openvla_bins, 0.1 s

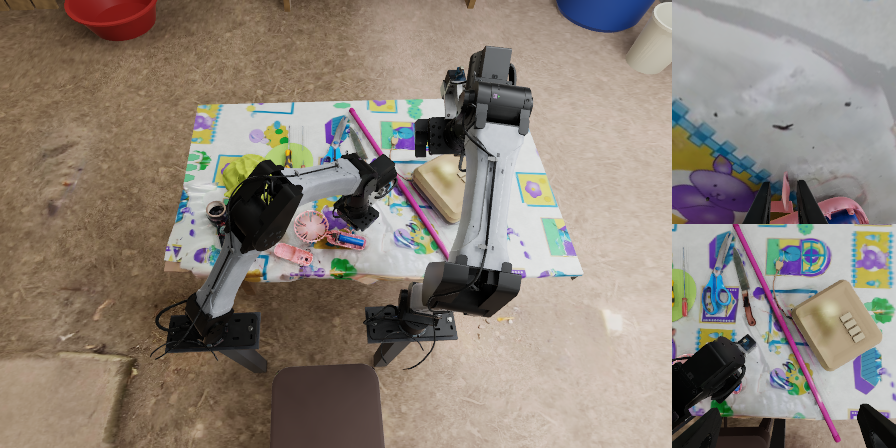R 212 -156 725, -4 -1 100, 100 -2 3, 94. L 53 2 985, 3 45 90, 71 62 -33, 20. Camera 885, 1 -47 -88

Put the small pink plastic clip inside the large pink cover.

128 128 128 128 128 128 255 128 128 128 128 128 128 52
